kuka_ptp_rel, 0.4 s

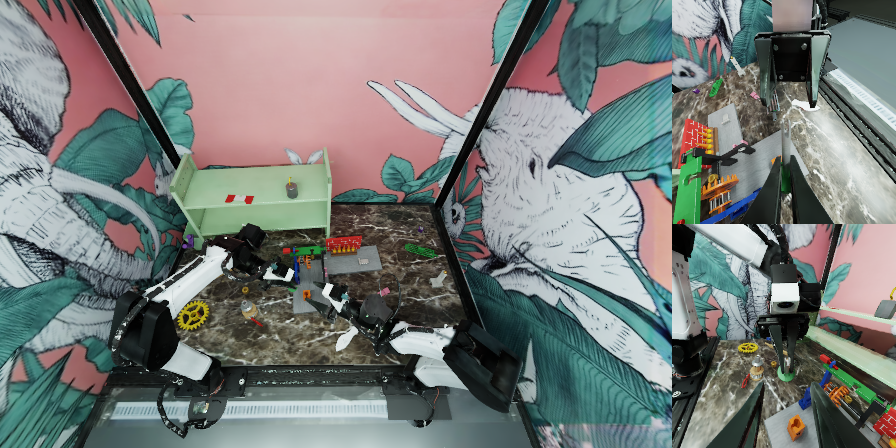R joints 50 73 16 61 -16 -6, 195 3 209, 41 91 6, 90 -41 13, 45. L joints -21 89 68 -60 56 91, 227 68 187, -21 -82 -54, -92 34 -17, 7. Camera -106 -46 891, 63 -2 -77, -1 -100 2

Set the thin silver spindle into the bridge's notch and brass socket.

R: PTP_REL {A1 0.13, A2 0.41, A3 0.20, A4 -0.11, A5 -0.07, A6 -0.13}
R: GRIP(45.5)
L: PTP_REL {A1 -0.08, A2 -0.23, A3 -0.21, A4 0.17, A5 -0.04, A6 -0.15}
L: GRIP(0.0)
